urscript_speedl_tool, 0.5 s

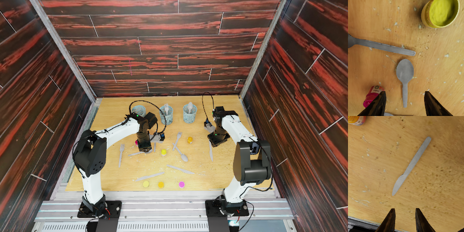R 223 783 415, 0 100 -1, 88 1 48, 28. L -173 820 419, -1 100 -2, 22 -1 -98, 52. Camera 881, -1 78 62, 100 1 0

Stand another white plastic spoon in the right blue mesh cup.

speedl(in_tool([0.000, 0.000, 0.000, 0.00, 0.00, 0.00]), a=5) # right
rq_move(175) # right
speedl(in_tool([-0.001, 0.002, 0.073, 0.00, 0.00, 0.00]), a=5) # left
rq_move(111) # left
